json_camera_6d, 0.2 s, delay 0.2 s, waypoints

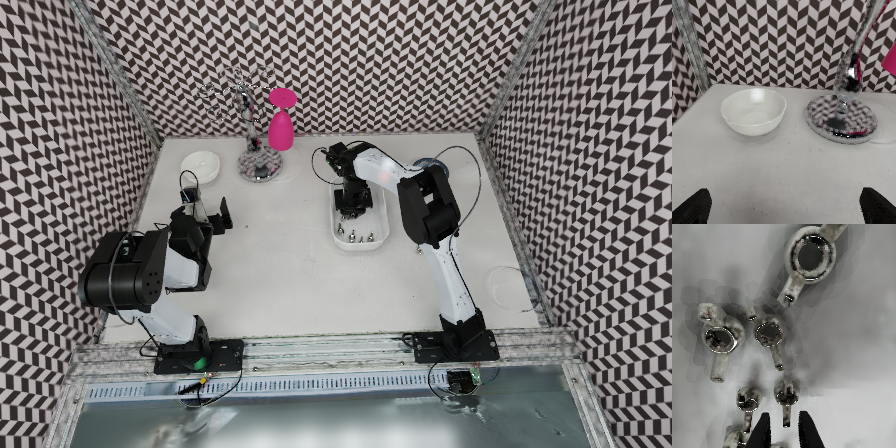R 47 -25 1032, -2 53 85, 99 -8 7, 19. L -348 -55 936, -10 -73 68, 99 -10 4, 91. Camera 891, 1 -53 -85
{"right": {"position": [0.047, -0.025, 1.032], "rotation": [-0.102, -0.842, 0.530, 0.995, -0.078, 0.068], "gripper": 0.019}, "left": {"position": [-0.348, -0.055, 0.936], "rotation": [-0.041, -0.680, -0.732, 0.994, -0.105, 0.041], "gripper": 0.091}}

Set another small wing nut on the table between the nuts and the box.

{"right": {"position": [0.049, -0.020, 1.035], "rotation": [-0.103, -0.839, 0.534, 0.995, -0.083, 0.062], "gripper": 0.000}, "left": {"position": [-0.348, -0.055, 0.936], "rotation": [-0.040, -0.679, -0.733, 0.994, -0.105, 0.042], "gripper": 0.091}}
